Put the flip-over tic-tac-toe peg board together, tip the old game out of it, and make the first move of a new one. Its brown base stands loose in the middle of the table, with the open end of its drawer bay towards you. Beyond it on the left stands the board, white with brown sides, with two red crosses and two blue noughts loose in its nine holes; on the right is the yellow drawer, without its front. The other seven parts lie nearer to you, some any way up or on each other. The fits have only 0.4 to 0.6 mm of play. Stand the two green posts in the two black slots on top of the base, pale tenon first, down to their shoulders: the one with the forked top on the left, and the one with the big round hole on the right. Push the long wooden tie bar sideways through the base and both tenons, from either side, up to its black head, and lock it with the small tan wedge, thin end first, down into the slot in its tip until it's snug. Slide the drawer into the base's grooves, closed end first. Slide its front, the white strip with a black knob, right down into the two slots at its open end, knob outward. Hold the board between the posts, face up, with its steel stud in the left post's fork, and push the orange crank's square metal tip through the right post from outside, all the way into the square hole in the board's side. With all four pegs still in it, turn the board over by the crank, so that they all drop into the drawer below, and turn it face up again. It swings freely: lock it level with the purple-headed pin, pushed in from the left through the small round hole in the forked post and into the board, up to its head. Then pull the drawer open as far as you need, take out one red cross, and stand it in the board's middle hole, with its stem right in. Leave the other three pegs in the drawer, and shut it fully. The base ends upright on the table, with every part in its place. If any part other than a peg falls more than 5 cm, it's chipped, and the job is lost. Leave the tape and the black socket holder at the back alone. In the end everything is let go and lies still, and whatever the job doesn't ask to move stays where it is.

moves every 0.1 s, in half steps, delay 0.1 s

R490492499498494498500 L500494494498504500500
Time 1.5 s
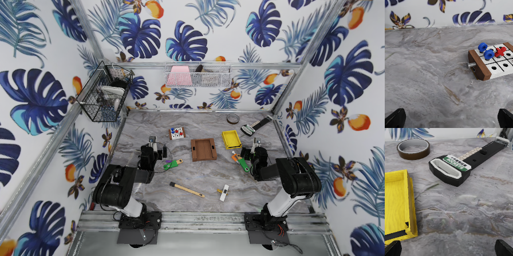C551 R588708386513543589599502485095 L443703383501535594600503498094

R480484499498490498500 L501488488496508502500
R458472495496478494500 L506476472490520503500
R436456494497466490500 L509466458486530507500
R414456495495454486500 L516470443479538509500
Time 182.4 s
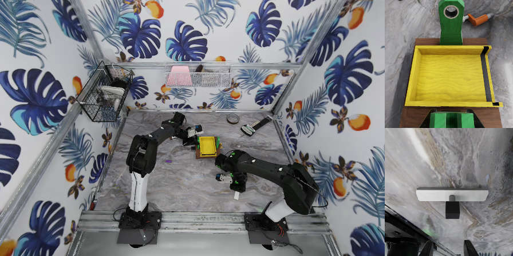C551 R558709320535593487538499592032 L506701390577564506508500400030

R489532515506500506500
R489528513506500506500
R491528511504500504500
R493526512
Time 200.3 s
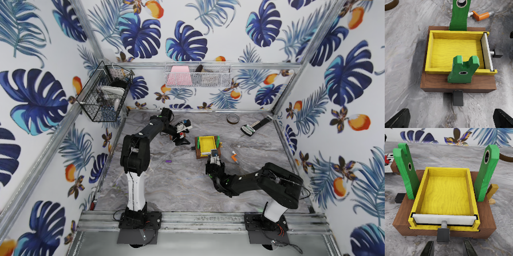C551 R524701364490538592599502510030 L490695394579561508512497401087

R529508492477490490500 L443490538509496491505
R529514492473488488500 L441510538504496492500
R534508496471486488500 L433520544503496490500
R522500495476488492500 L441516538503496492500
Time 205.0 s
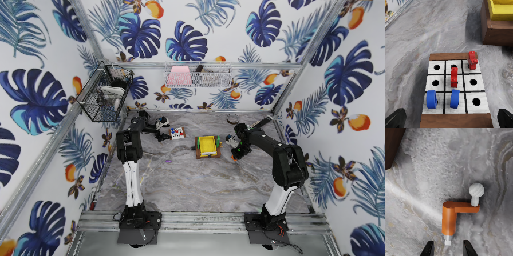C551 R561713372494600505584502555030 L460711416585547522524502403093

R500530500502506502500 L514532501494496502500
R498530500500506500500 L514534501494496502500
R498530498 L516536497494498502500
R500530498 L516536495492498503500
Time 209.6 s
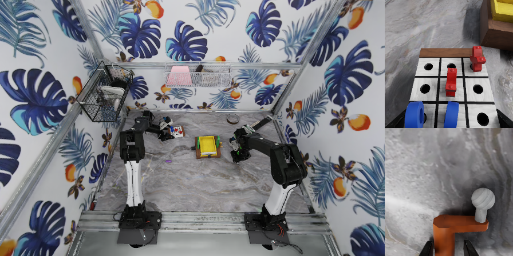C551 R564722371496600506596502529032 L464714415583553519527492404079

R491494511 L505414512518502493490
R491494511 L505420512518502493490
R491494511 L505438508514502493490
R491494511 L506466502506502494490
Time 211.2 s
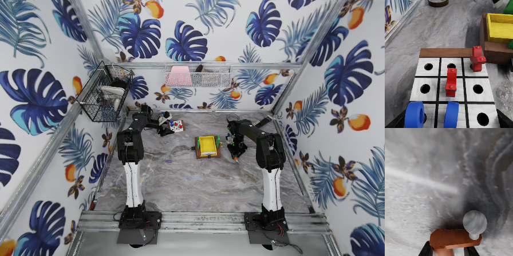C551 R563721377507597475596501530033 L464701417584549523526501403079

R506502468482500493500 L500510498
R504504474486500495500 L500506498
R503506478486500495500
R503506480488500495500
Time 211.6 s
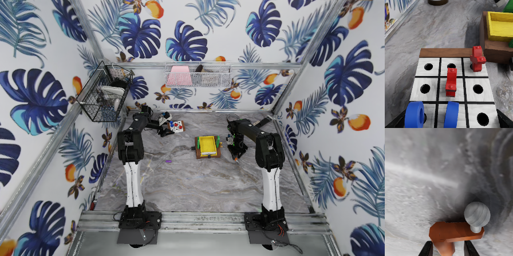C551 R563721375508595471596501529033 L464702417584549522526500403079

R503506482490498495500
R501506488492498497500
R501502492
R502502496
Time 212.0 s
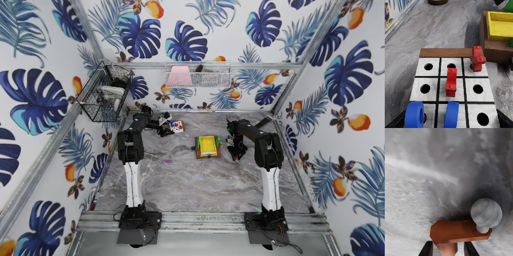C551 R563722373510594467595501530033 L464702417584549522526499403079

hold
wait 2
L502486498
R500500502502496502500 L504470498
R498498504504494502500 L512442493
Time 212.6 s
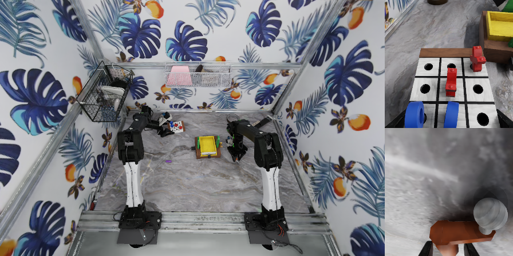C551 R563722372510594466595501530033 L464703416584549522526499403079

R498498506506490504500 L521414491
R497498508508488504500 L522398493506502500490
R495498510508486504500 L531376492512502501490
R496498508510486505500 L537362486514502501490
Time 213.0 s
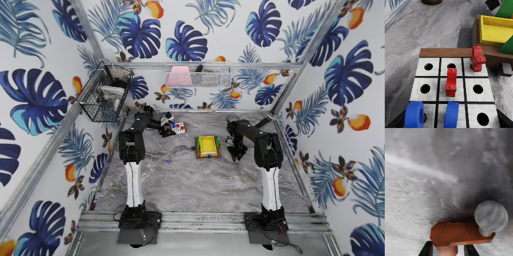C551 R563722373510594467595501533033 L468701414585550518524493403079

R496496508510486505500 L541358481514502501490
R494496508512484505500 L552364475514502501490
R493494512512484505500 L556378473514502501490
R493494514514486507500 L556390469512502503490
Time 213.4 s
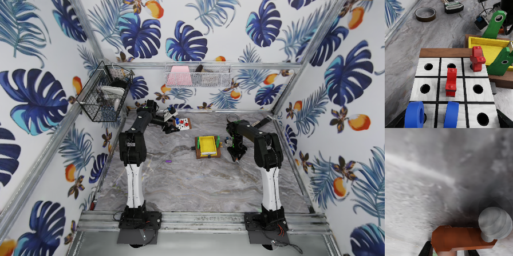C551 R563723373511594468593501538033 L476687411586549516521494402079

R493494514514488507500 L558406466510502503490
R491494515514490507500 L560418464508500504490
R491494515514490507500 L560426464510498505490
R491494515514492507500 L564436468512498505490
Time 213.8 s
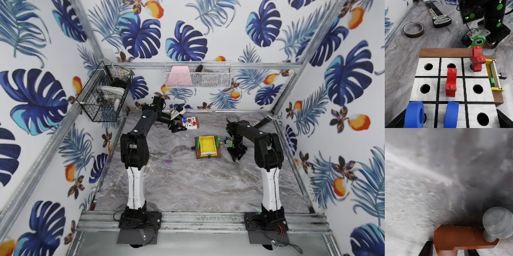C551 R563723372512594469591502542033 L488678404587548511516493402079

R491494515514494507500 L564442472514498505490
R491494515512496505500 L564446478516498503490
R493494512508498503500 L564462478518496503490
R496494502 L563472480520496503490
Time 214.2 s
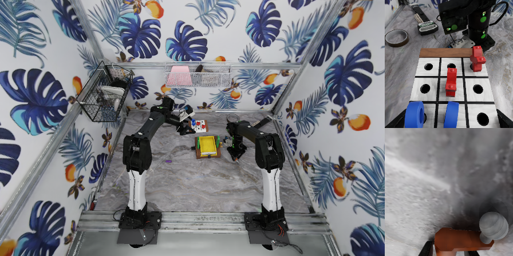C551 R562723374511596475590501544033 L501676397587548505511490401079

R500494496 L559476486520496503490
R503494492 L548480499524494502490
R503496492 L532484508524492500490
R503498492 L519484513524490500490
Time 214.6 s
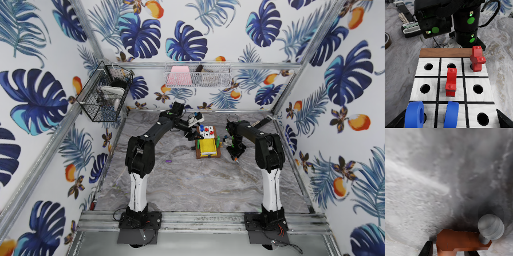C551 R562722375510597477589501545033 L512681390587549501507489401079

R503498492 L515476519526490500490
R503498492 L511460523526492498490
R502498494 L507458522526492498490
R502500496 L503460522526492498490
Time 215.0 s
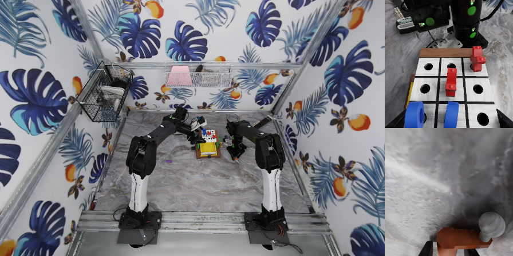C551 R562722375511597476589501545033 L515686389587550501508489401079

L501468520524492500490
L501468520524492500490
L501464522524492500490
L501464522524492500490
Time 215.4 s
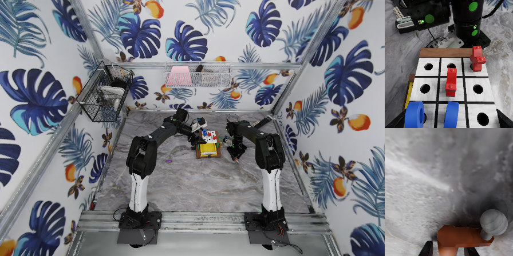C551 R562722374511596476589501545033 L515688388587550501508489401079

L498464524524492500490
L498462524522492499490
L498458524522492499490
L498456524522492499490
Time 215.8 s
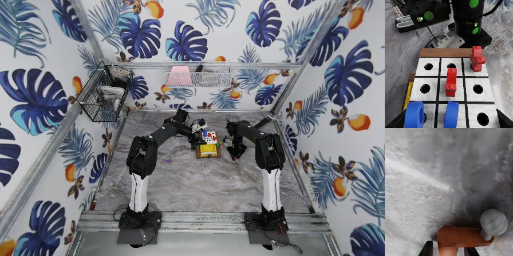C551 R562722374511596476589501545033 L515689388587550502508490401079

L497458522522492499490
L497458522522492499490
L497458522520492499490
L499456520520494499490
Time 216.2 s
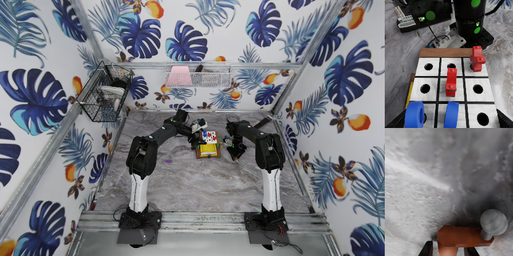C551 R562722374511596476589501545033 L515689389587550504509492401079

L499464514516496499490
L499478510510498499490
L500494506
L500502504
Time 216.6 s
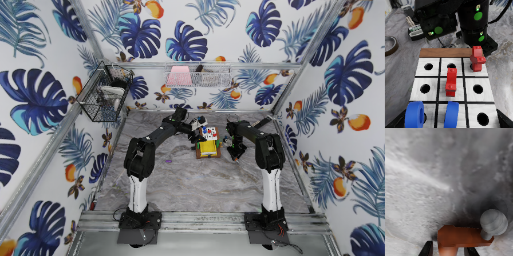C551 R562722374511596476589501545033 L515683391587549509511500401079

L500504502
hold
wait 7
R500500500500500500474
R500500500500500500474
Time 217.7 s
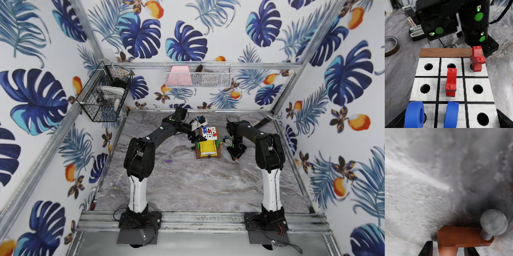C551 R562722374511596476589501545027 L515683391587549510511500401079

R500500500500500500486 L500504500
R500500500500500500490 L500506500
R500500500500500500490 L502506500
R500500500500500500490 L500506500
L500508500
L500508498
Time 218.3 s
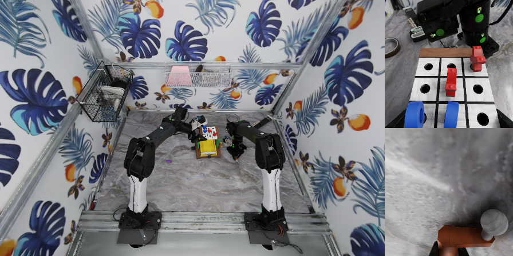C551 R562722374511596476589501545017 L515683391587548510511501401079

R500494502500504500490 L500506498
R500486504500508500490 L500504498
R501474508500520500490
R501460512500532500490
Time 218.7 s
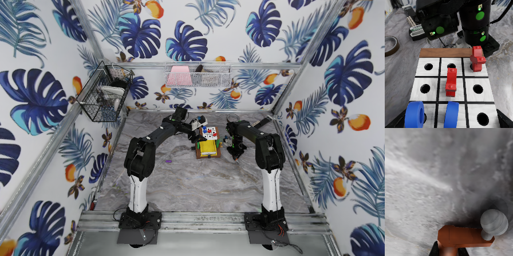C551 R562721374511596475590501543017 L515684391587549510511500401079

R503458516500544502490
R503460512498552502490
R501466508494556502490
R500472506492556501490
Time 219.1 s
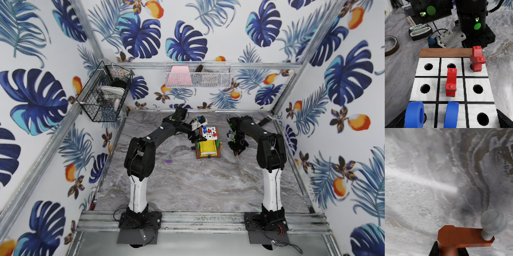C551 R564715379506597477597500525017 L515684391587549510511500401079

R497478508492558501490
R500486506490558501490
R500490506490558503490
R499492508490558503490
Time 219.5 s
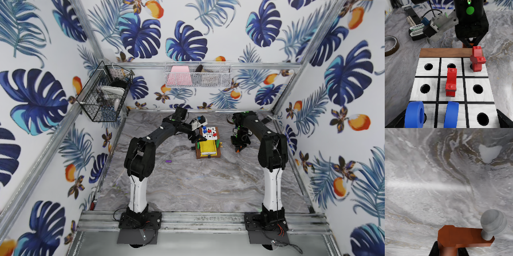C551 R565709382499597477600500498017 L515684391587549510511500401079

R497490510490558503490
R495492514490560501490
R495492514490560501490
R495494512490560503490
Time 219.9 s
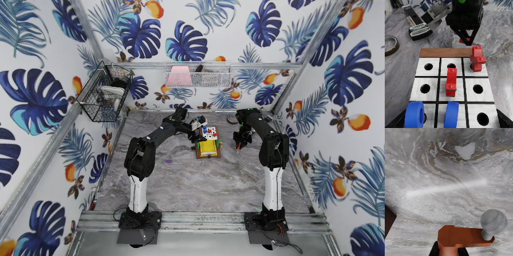C551 R567705385492597478596501471017 L515684391587549510511500401079

R497494512492558503490
R497494514492558503490
R497492518492558501490
R497490520494560502490
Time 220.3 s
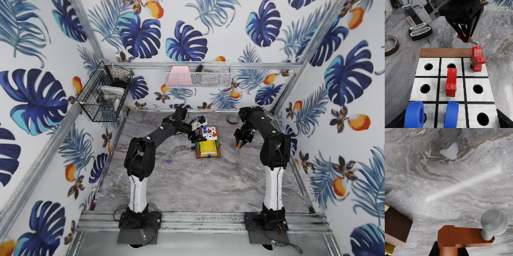C551 R568703387486597479584501446017 L515684391587549510511500401079

R497492520494560504490
R497496518492560503490
R497492522494560504490
R494488526496560502490
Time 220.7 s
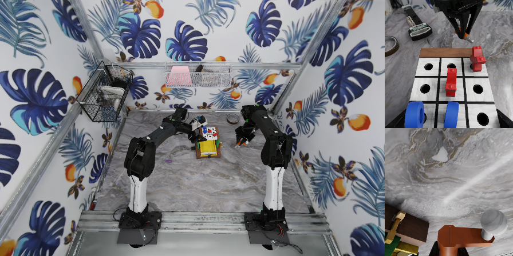C551 R570700389481597482566500425017 L515684391587549509511499401079

R494488528498560502490
R494486528498558502490
R494486530500560504490
R496482534502560504490
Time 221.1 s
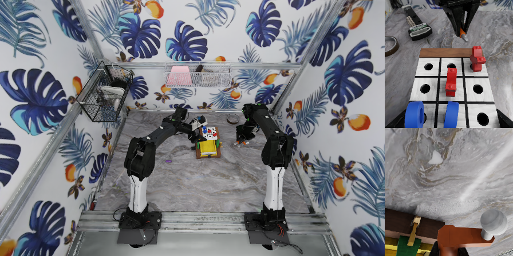C551 R570698391477596486543497410017 L515684391587549509511499401079

R492480534504558502490
R490476533506556502490
R486474529506546502490
R486472527508536503490
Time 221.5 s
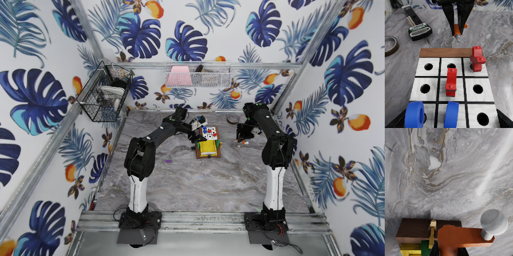C551 R571698393475596490517494402017 L515684391587549509511499401079

R489472521510524503490
R489474519510514503490
R491476515510506503490
R491478513510502503490
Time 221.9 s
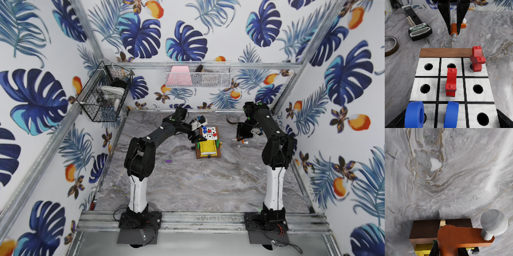C551 R571698394475596493505494400017 L515684391587549509511499401079

R491478511510502503490
R491478511510500503490
R491480509510500503490
R492484507506500502490
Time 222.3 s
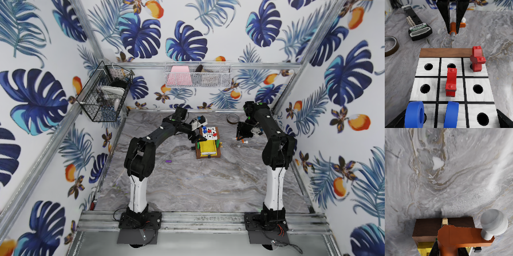C551 R571696395474596495504496400017 L515684391587549509511499401079

R494494504
R498500502
R500506498
R502506498
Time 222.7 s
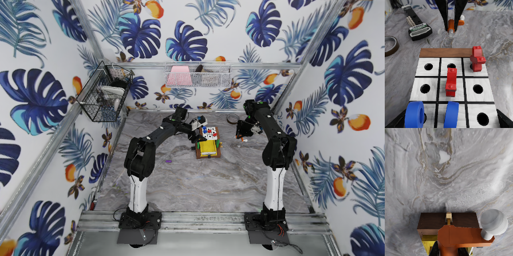C551 R570694396473596498504499400017 L515684391587549509511499401079

R502506498
R502506498
R502506498
R502506498
R502506498
R502506498
R502506498
R500506498 L500502500
R500506498 L500506500
R500506498 L500512502
R500506498 L500518502
R500504498 L502518500
R502504498 L502522500
R500504498 L500524500
R500504500 L500522502
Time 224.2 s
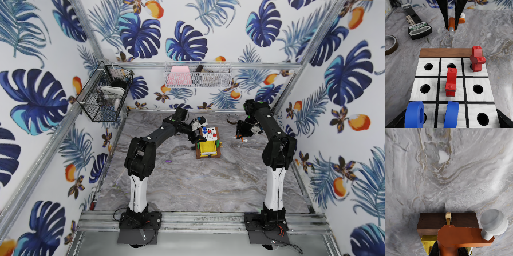C551 R570694396473596498504499400017 L515685391587549509511499401079

R500504500 L500520500
R500504500 L500518500
R500504502 L500514500
R500504502 L500510500
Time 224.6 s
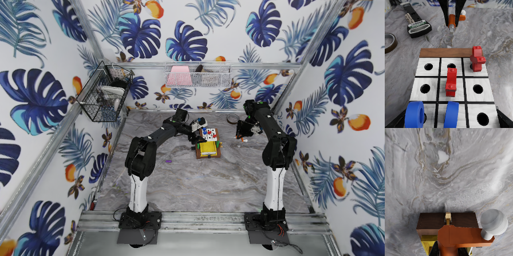C551 R570694396473596497504498400017 L515687391587549509511499401079

L500510500
L500510500
L500508500
R500496502 L500506500
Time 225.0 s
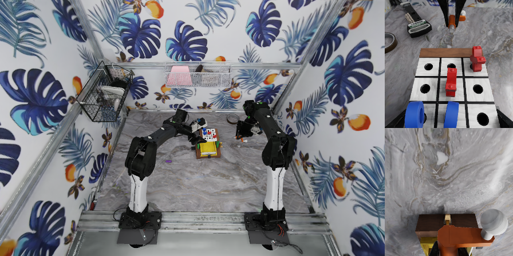C551 R570695395473596496504497400017 L515688391587549509511499401079

hold
hold
hold
hold
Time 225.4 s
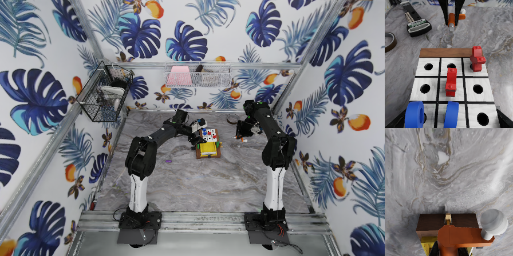C551 R570695396473596497504498400017 L515689391587549509511500401079

hold
L500504500
L500508502
L500518502
L500526500
L500530500
L500530500
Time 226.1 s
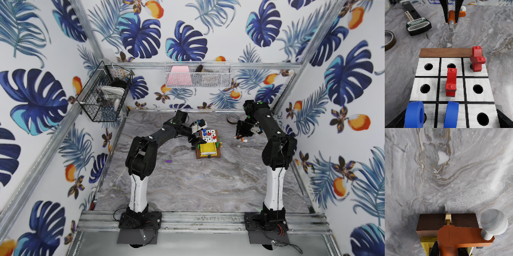C551 R570695396473596497504498400017 L515691391587549509511499401079

L502520504
L502516504
L502514504
L500516502
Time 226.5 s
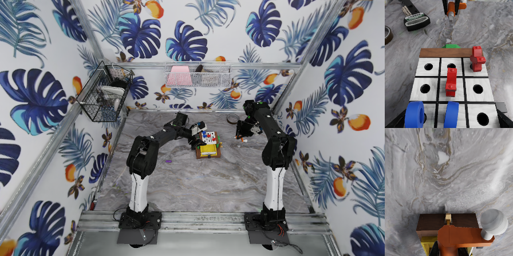C551 R570695396473596497504498400017 L515695391587549509511499401079

L500514502
L500512502
L500510502
L500508502
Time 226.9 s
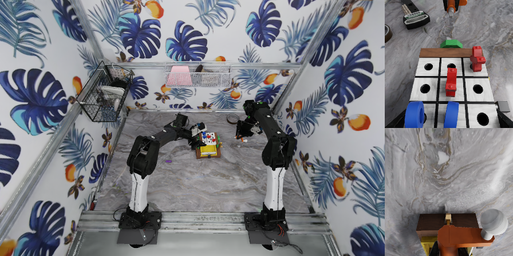C551 R570695396473596497504498400017 L515697391587549509511499401079

L500506500
hold
hold
hold
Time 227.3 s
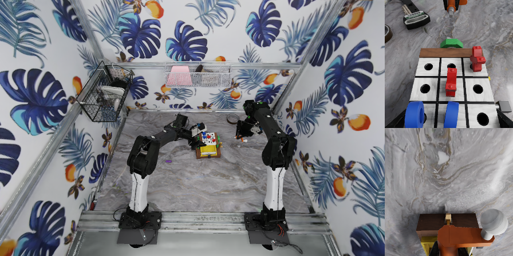C551 R570695396473596497504498400017 L515697391587548509511500401079

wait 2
R484500499
R466500498
R446500497
R438500496
R444502500504500500490
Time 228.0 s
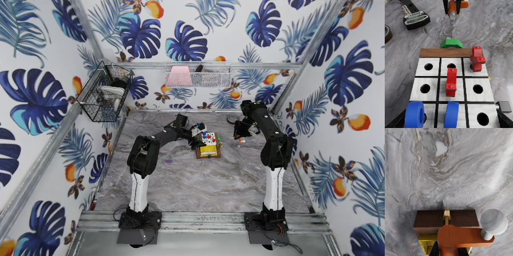C551 R565695395473596496505497400017 L515697391587548509511500401079

R456502503
R466502506
R474502504
R476502504
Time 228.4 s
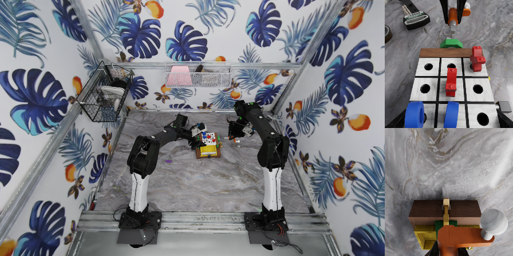C551 R557695394473596496506498400017 L515697391587548509511500401079

R478502505
R478502505
R478502507
R480504507
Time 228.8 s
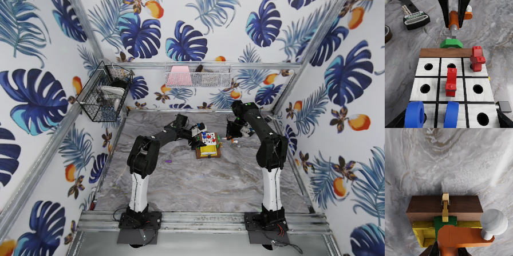C551 R554694394473596496505497400017 L515697391587548509511500401079

R484504507
R490506507
R494508508
R495508510
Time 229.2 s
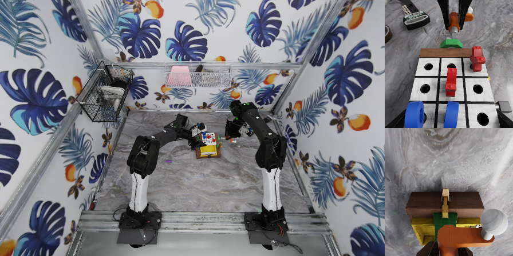C551 R553694393473596497505498400017 L515697391587548509511500401079

R496508508
R496508508
R496508506
R496508504
